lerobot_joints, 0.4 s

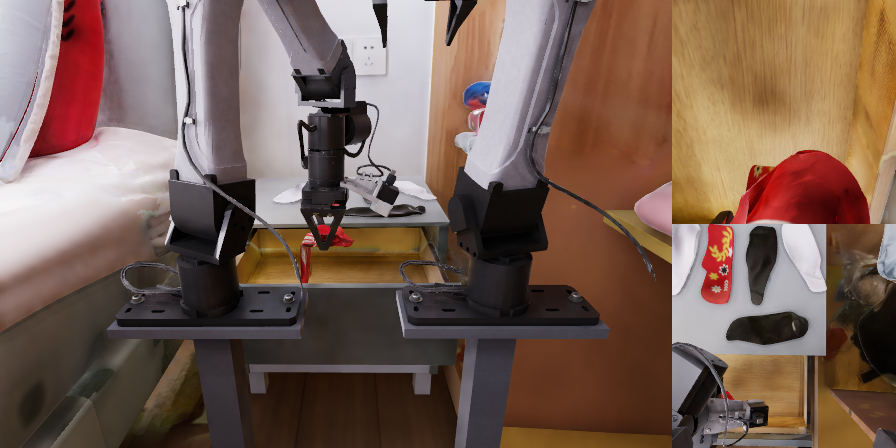R joints 16 77 99 -84 8 14, 276 -101 634, 47 0 -88, 1 -100 0, 92. L joints -29 96 52 -48 1 64, 221 42 335, -5 3 -100, -100 5 5, 56. Camera -409 -1 594, 93 4 -35, 3 -100 -3
{"right_j1.pos": 16.1, "right_j2.pos": 77.1, "right_j3.pos": 98.6, "right_j4.pos": -83.7, "right_j5.pos": 8.0, "right_j6.pos": 13.8, "right_grip.pos": 100, "left_j1.pos": -28.8, "left_j2.pos": 96.4, "left_j3.pos": 51.5, "left_j4.pos": -47.6, "left_j5.pos": 0.8, "left_j6.pos": 63.7, "left_grip.pos": 60}

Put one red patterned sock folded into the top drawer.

{"right_j1.pos": 16.1, "right_j2.pos": 77.1, "right_j3.pos": 98.6, "right_j4.pos": -83.7, "right_j5.pos": 8.0, "right_j6.pos": 13.8, "right_grip.pos": 100, "left_j1.pos": -30.2, "left_j2.pos": 98.6, "left_j3.pos": 48.1, "left_j4.pos": -39.5, "left_j5.pos": 0.7, "left_j6.pos": 61.0, "left_grip.pos": 55}
